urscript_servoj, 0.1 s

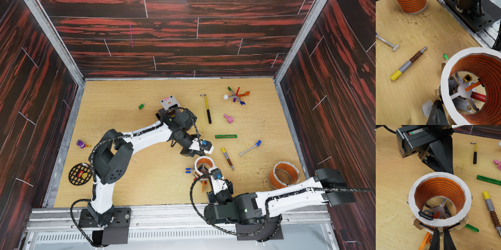R joints 98 53 21 -32 60 60, 122 -117 114, 82 33 -46, 38 -93 1, 5. L joints -46 117 84 -36 46 66, 223 -97 100, -35 -67 -65, -87 49 -5, 0. Camera -108 -8 936, 50 -3 -86, -3 -100 1
servoj([1.7075, 0.9279, 0.3674, -0.5526, 1.0416, 1.0482]) # right
rq_move(240) # right
servoj([-0.8015, 2.0358, 1.4653, -0.6369, 0.8007, 1.1556]) # left
rq_move(255) # left

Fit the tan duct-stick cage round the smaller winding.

servoj([1.7075, 0.9279, 0.3674, -0.5511, 1.0405, 1.0482]) # right
rq_move(255) # right
servoj([-0.8023, 2.0351, 1.4665, -0.6339, 0.7930, 1.1504]) # left
